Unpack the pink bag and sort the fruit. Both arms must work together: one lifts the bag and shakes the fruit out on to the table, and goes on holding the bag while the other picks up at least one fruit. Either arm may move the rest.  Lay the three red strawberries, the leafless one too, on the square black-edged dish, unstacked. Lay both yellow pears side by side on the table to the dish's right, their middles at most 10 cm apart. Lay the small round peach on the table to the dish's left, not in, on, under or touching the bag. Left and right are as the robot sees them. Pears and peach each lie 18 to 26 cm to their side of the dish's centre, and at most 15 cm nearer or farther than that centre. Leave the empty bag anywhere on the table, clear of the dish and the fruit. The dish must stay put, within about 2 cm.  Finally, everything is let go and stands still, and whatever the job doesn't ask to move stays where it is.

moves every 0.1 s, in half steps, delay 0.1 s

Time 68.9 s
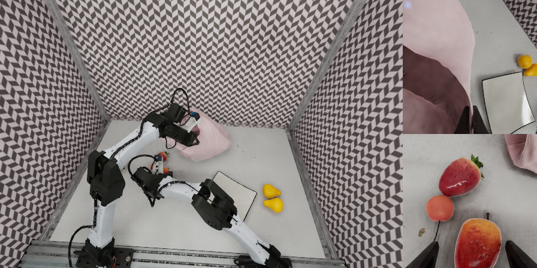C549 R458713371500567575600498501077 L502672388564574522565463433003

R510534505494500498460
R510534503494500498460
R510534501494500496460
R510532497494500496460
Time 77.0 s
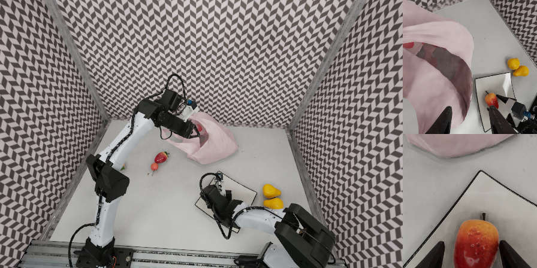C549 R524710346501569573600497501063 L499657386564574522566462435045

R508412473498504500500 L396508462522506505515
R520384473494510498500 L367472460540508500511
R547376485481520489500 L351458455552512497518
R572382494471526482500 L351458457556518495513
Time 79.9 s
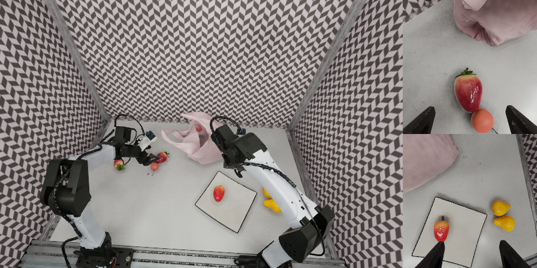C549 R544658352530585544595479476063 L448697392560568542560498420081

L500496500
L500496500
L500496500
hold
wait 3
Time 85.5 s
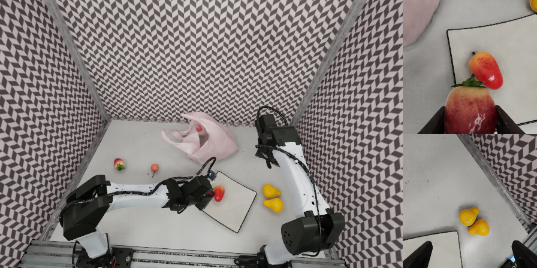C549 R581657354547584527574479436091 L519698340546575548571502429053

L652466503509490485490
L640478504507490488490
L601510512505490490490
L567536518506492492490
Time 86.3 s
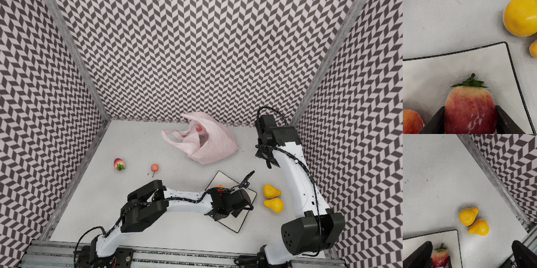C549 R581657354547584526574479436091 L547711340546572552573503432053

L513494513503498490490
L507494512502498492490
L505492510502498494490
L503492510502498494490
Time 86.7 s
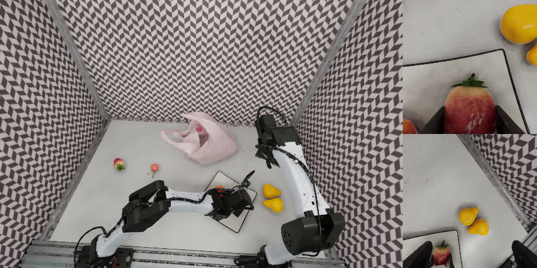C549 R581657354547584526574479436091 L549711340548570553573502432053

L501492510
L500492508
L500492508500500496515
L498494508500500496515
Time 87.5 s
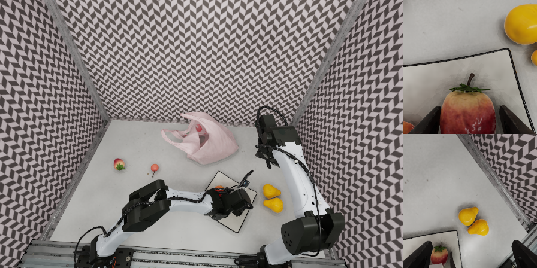C549 R581657354547584526574479436091 L548712342548569554574501433066

L504488498
L504490498
L502490500
L502490500
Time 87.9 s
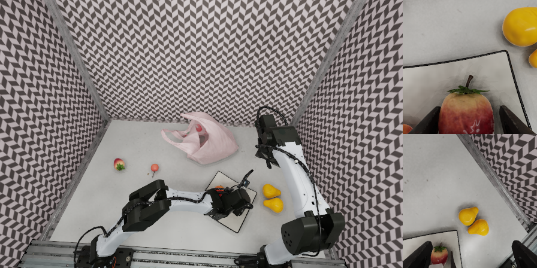C549 R581657354547584526574479436091 L549712341549569553573500432066

L500490500
L500490500
L500490500
L500492500
L500492500
L500492500
L500492500
L500492500
L502492500
L500496500
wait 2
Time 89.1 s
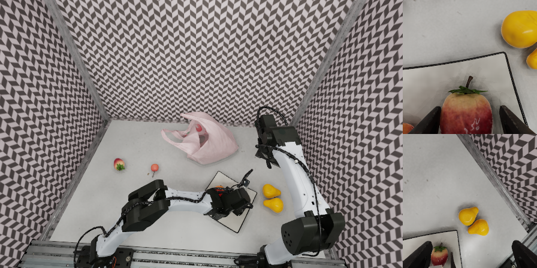C549 R581657354547584526574479436091 L549711341549569553573500432066

hold
L491472490
L483446483
L451410481498496504500
L425388486496494506500
L382406511493488512500
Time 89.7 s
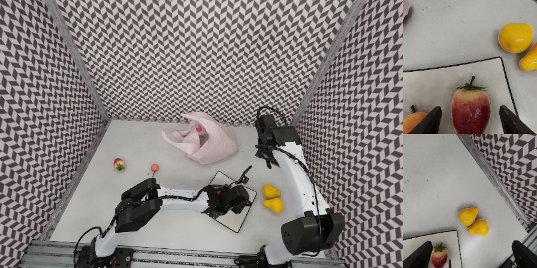C549 R581657354547584526574479436091 L544698340550568553574499432066

L356438532489484517500
L333482554485480523500
L325510564481478525500
L329526560481482523500
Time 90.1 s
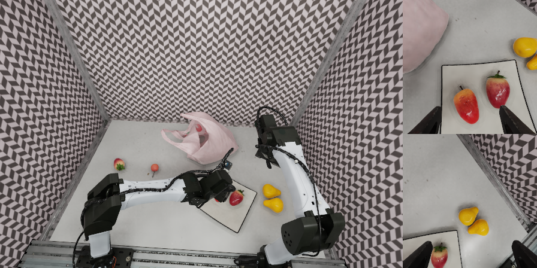C549 R581657354547584526574479436091 L520684348542571556581499441066

L337528554481484519500
L341526551481488517500
L345524553481488515500
L347526553481490515500
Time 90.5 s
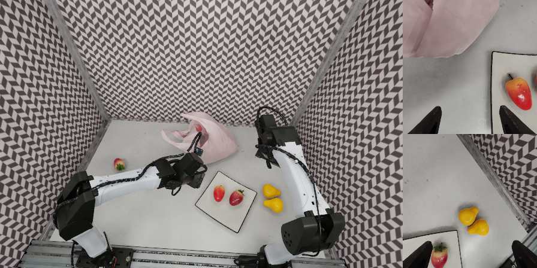C549 R581657354547584526574479436091 L493685360531577555588499452066

L347530551479490515500
L350540547479492513500
L354548545479494511500
L368556538479496509500
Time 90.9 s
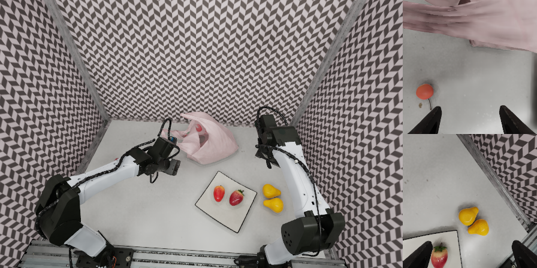C549 R581657354547584526574479436091 L465687371521582553593500464066

L384556537480498507500
L408552529482500505500
L423554524482502505500
L461552512484506505500
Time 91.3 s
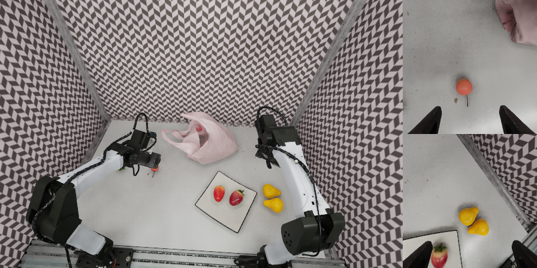C549 R581657354547584526574479436091 L446690378515584551596500471066

L488548501484508503500
L508538496488510503500
L510532495488508501500
L510532493488506503500
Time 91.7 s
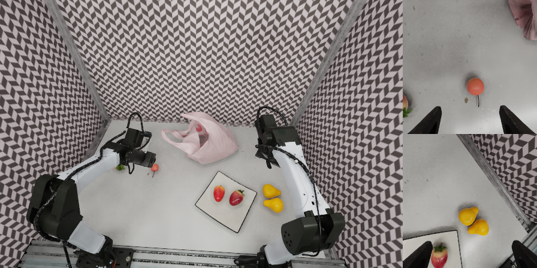C549 R581657354547584526574479436091 L443692379515585550595500470066

L508532496490504503500
L506528496490504503500
L504516496494502500500
L502506498
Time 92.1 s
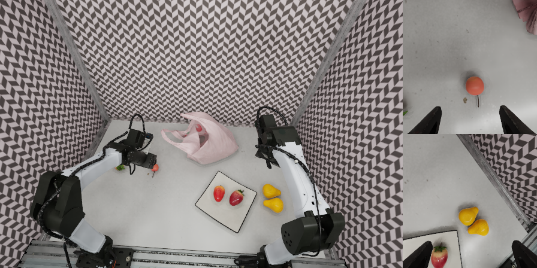C549 R581657354547584526574479436091 L443696379515588545595499469066

L502500498
hold
hold
L508526504486500505500
L516554507473500510500
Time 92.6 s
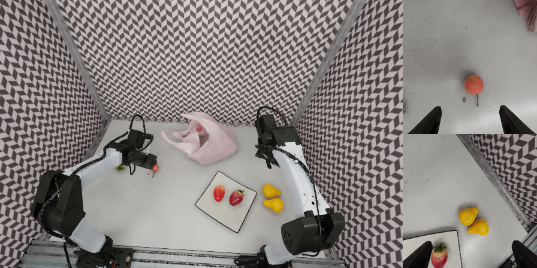C549 R581657354547584526574479436091 L443697379515589544595499469066

L521576513471500510500
L517584511477498509500
L506570506486496505500
L503556512496494502500
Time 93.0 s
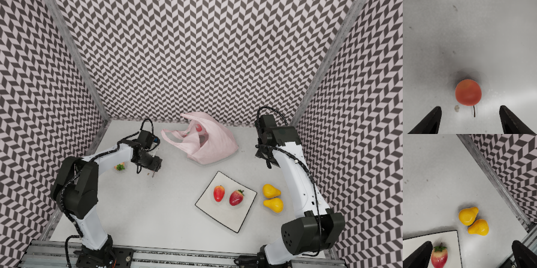C549 R581657354547584526574479436091 L447711379512595528594499466066

L501536518504494500500
L501530516506494500500
L498526508
L496524504
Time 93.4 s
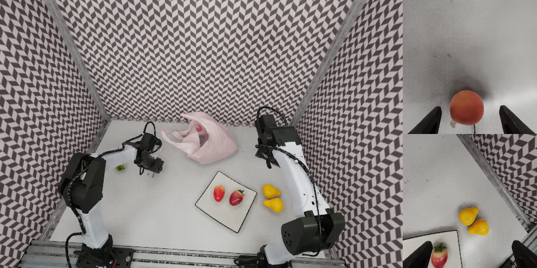C549 R581657354547584526574479436091 L447716381512595530594498466066

L496516502
L494512500
L494510498
L494510498
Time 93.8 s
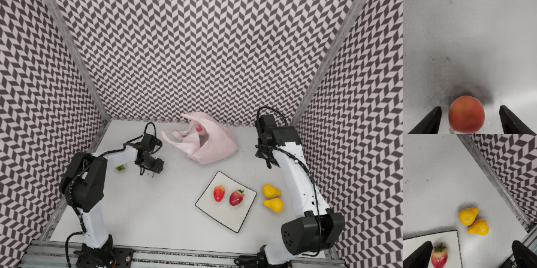C549 R581657354547584526574479436091 L448716382512594530594498467066

L494512496498496502460
L494510496498496502460
L496508496498498502460
L496506496498498502465
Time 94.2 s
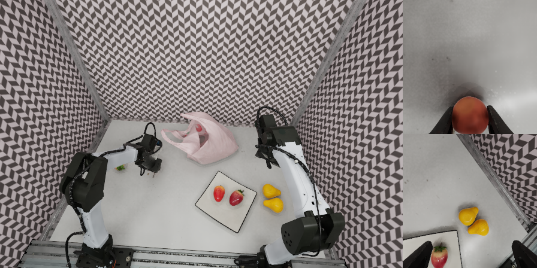C549 R581657354547584526574479436091 L448717382512594531595498468036

L496506496498498502466
L496506496498500502466
L496506496
L498506496
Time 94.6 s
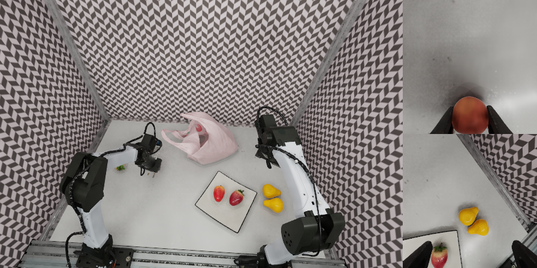C549 R581657354547584526574479436091 L448717382512594531595498468035

L498506496
L498506496
L496506496
L498506496
L498506496
L498506496
L498506496
L496474492
L495442490
L496404466
L501368448
L513410419506500496490
L522474395508500492490
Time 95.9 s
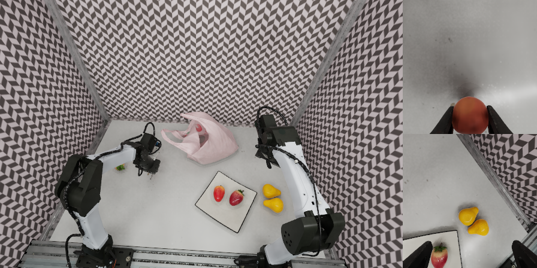C549 R581657354547584526574479436091 L447707375510596528595500468035

L541536371504500494490
L561558374502498494490
L605480438512496491490
L636406488519492487490
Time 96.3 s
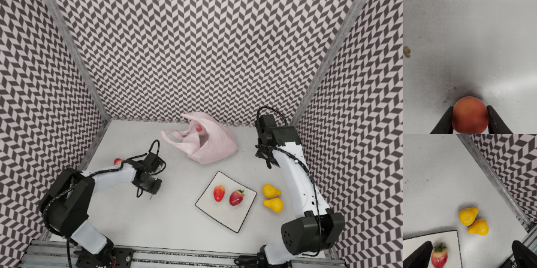C549 R581657354547584526574479436091 L454716351508597524593502464036

L645386506511490487490
L641380518510486491490
L589458513504484498490
L542532506498486502490
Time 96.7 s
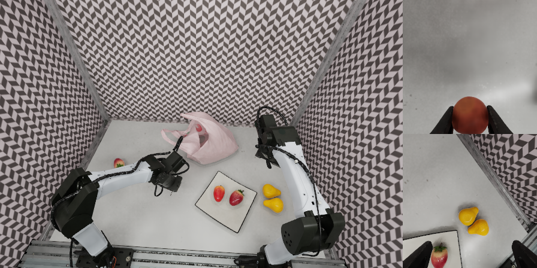C549 R581657354547584526574479436091 L480702353514594531593498463036

L504572502496488504490
L501570512500492500490
L509536518506496494490
L515510523509496489490
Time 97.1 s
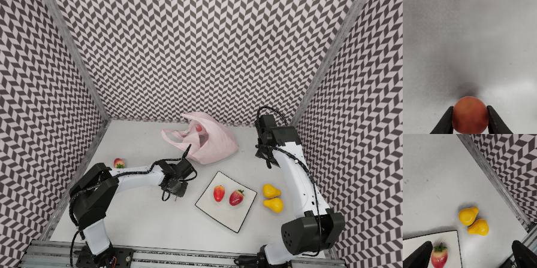C549 R581657354547584526574479436091 L478717350507596526594502466036

L515492523509496489490
L511492519508496492490
L505494514504498496490
L503492512
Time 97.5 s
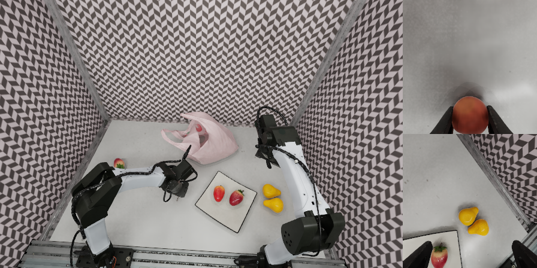C549 R581657354547584526574479436091 L480717352510595529594500467036

L501494510
L501494510
L501494510502498498515
L500492508502498498515
L502494508502498498513
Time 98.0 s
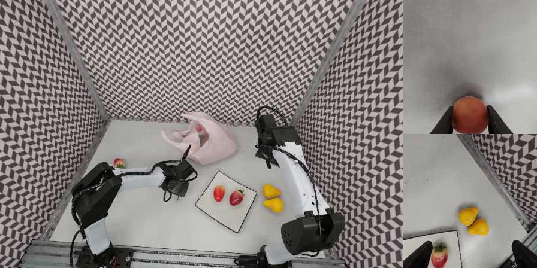C549 R581657354547584526574479436091 L480717353510595529595500467048

L502492506
L504490506
L504490506
L504490504
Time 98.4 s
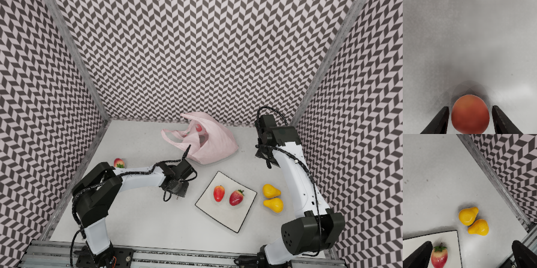C549 R581657354547584526574479436091 L480717353510595529595500468049

L504492504
L504492504
L504492504
L504492504
L504492504
L504492504
L504492504
L502494502
L500496500
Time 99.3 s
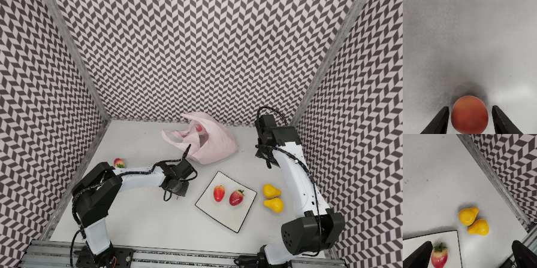C549 R581657354547584526574479436091 L480717353510595530595500468049

hold
hold
hold
hold
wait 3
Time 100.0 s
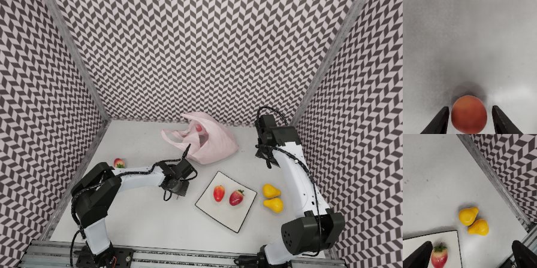C549 R581657354547584526574479436091 L480716353511595530595500468049

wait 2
L498472494
L495440488
L473396490498494500500
L454366495500488500500
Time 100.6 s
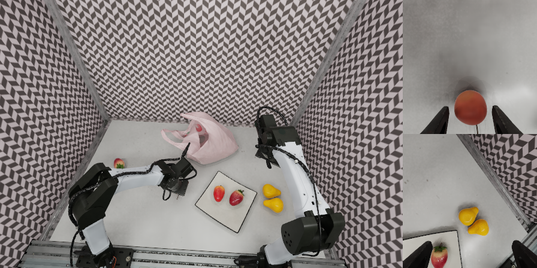C549 R581657354547584526574479436091 L480709353511594531595499468049

L401398514496474502508
L354444531492460506508
L324494544487450511510
L322520544486450509506
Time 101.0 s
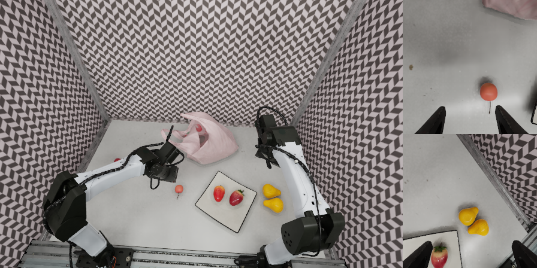C549 R581657354547584526574479436091 L462692361508593537599496489059

L330528542486452507509
L336524544488454505506
L345514551492456502509
L349514555492458502506
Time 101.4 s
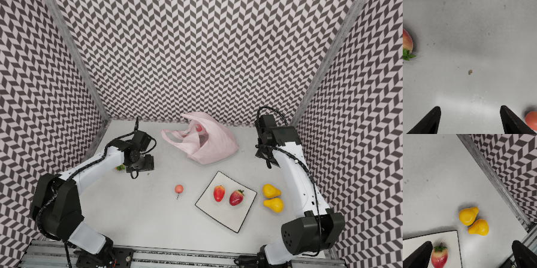C549 R581657354547584526574479436091 L432694370494594534598498522070

L365514558492462500508
L377516557492466498505
L398518546492472498506
L414518539492476498500
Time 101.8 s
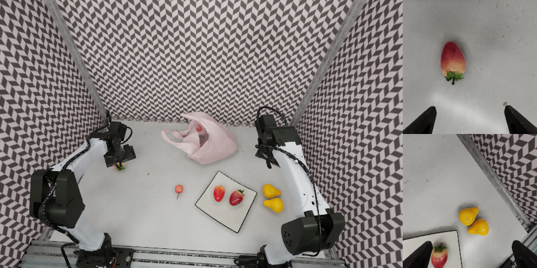C549 R581657354547584526574479436091 L408693380485594532589499546079

L453518523492488498500
L483518511492498498500
L504518500492504498500
L508516500492504498500
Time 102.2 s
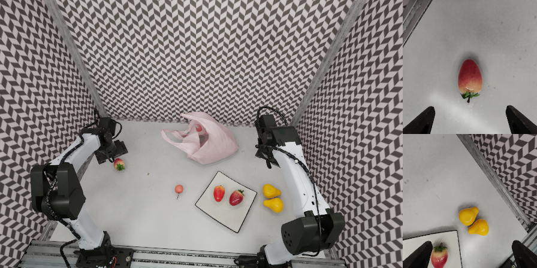C549 R581657354547584526574479436091 L401694382483594531586499552081

L508516500492504498500
L508516500492504498500
L506514500494504498500
L506512500496504498500
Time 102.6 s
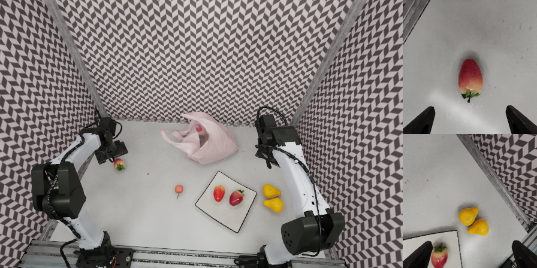C549 R581657354547584526574479436091 L401695382483594528586500552081

L504506500
L504502502
hold
hold
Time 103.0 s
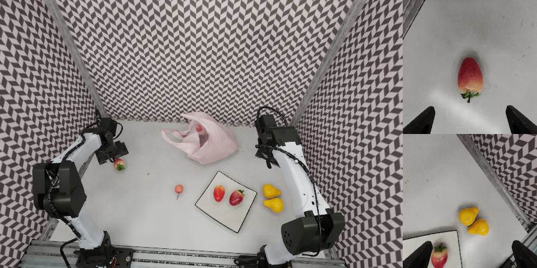C549 R581657354547584526574479436091 L402696382484595528586500551081

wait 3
L496528506500496500500
L495556512500494500500
L493584516500494500500
L493600512500494500500
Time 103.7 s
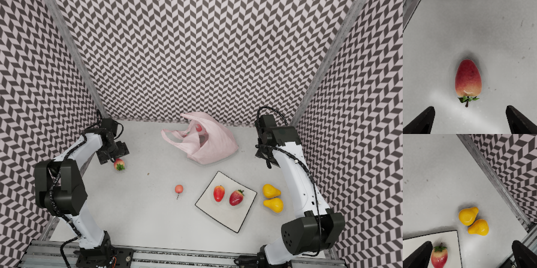C549 R581657354547584526574479436091 L402701384484595527586500550081

L491592511500494500500
L489574515504494500500
L489552515506494500500
L488540509506494500500
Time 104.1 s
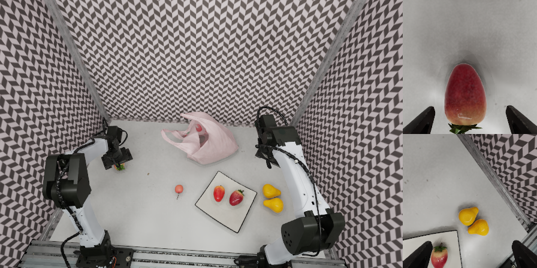C549 R581657354547584526574479436091 L402713386484595526586500551081

L490530503504494500500
L492526496
L494522494
L493520490
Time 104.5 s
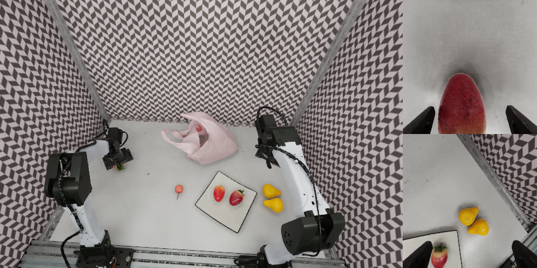C549 R581657354547584526574479436091 L401715387484595528586499551081

L493518488
L493516486
L493516486498496500460
L493518484498496500460
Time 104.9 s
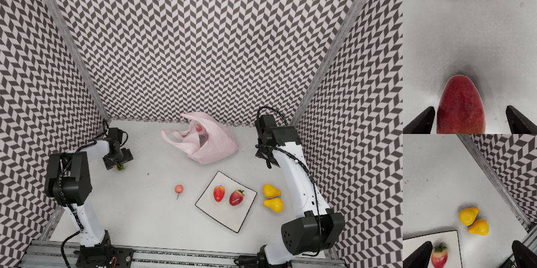C549 R581657354547584526574479436091 L401716388484595528586499551063

L493514488498496500460
L495508490498496500460
L495510490498496500460
L495508490498496500460
